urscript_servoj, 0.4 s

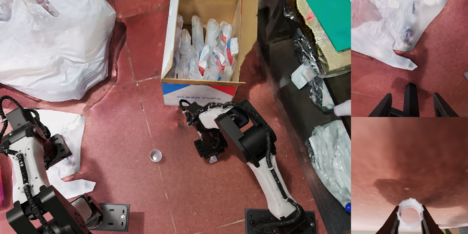R joints 37 142 76 -47 -6 14, 219 -90 18, -37 -15 -92, 38 -92 -1, 28. L joints 35 76 45 -58 0 0, 165 394 216, 1 0 -100, 57 -82 0, 55. Camera -2 34 1211, 29 1 -96, 4 -100 0
servoj([0.6534, 2.4788, 1.3294, -0.8149, -0.1060, 0.2375]) # right
rq_move(179) # right
servoj([0.6113, 1.3340, 0.7868, -1.0151, 0.0047, -0.0052]) # left
rq_move(106) # left

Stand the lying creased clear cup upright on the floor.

servoj([0.6710, 2.3241, 1.2647, -0.7877, -0.0914, 0.2850]) # right
rq_move(195) # right
rq_move(108) # left
